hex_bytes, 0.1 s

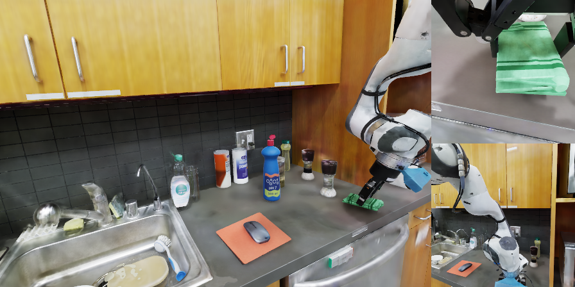R 514 405 705, -23 92 31, 81 1 58, 62. Camera 441, -2 21 98, 100 8 0

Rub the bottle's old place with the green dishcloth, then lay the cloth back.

7DB800849800800800C04
